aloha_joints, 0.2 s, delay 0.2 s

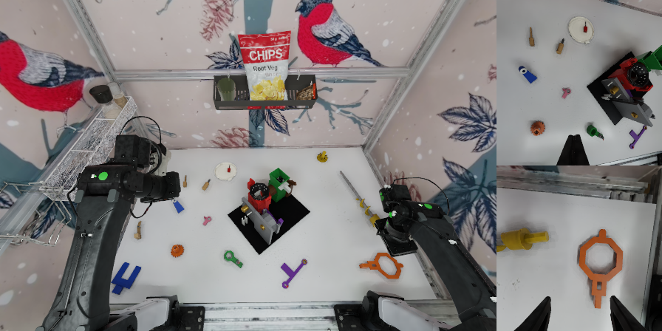R joints -8 66 55 -71 22 76, 184 -396 132, 6 -38 -93, -100 -9 -2, 57. L joints 0 75 94 -78 13 -8, 288 271 300, 49 -22 -84, 0 -97 25, 0. Camera -51 62 798, 65 0 -76, -1 -100 -1
[-0.001, 1.303, 1.632, -1.357, 0.220, -0.133, 0.00, -0.139, 1.157, 0.955, -1.239, 0.382, 1.319, 0.64]

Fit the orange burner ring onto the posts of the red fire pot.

[-0.001, 1.303, 1.632, -1.357, 0.220, -0.133, 0.00, -0.186, 1.215, 0.787, -1.021, 0.370, 1.337, 0.59]
